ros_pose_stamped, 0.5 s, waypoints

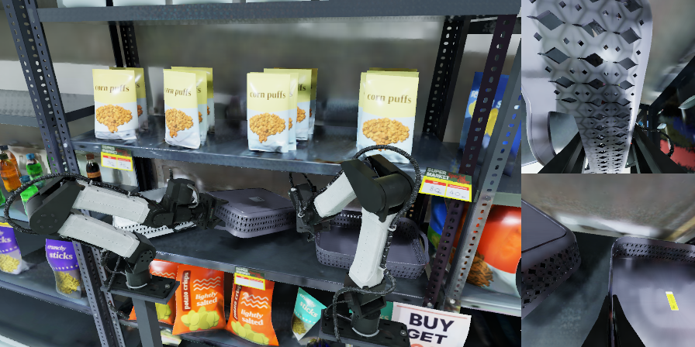R 331 -160 88, 81 -9 -57, 1 -98 18, 5. L 248 142 145, 81 -50 -32, 27 -17 95, 52. Camera -597 -207 675, 89 23 -40, 25 -97 0
right_pose: {position: {x: 0.3312, y: -0.1602, z: 0.0875}, orientation: {x: 0.886, y: 0.047, z: 0.455, w: 0.078}}
right_gripper: {position: 0.0048}
left_pose: {position: {x: 0.2483, y: 0.1416, z: 0.1450}, orientation: {x: 0.709, y: 0.397, z: 0.285, w: 0.509}}
left_gripper: {position: 0.0520}

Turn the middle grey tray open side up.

right_pose: {position: {x: 0.3317, y: -0.1589, z: 0.0866}, orientation: {x: 0.886, y: 0.044, z: 0.456, w: 0.066}}
right_gripper: {position: 0.0005}
left_pose: {position: {x: 0.2487, y: 0.1399, z: 0.1483}, orientation: {x: 0.704, y: 0.394, z: 0.287, w: 0.516}}
left_gripper: {position: 0.0115}
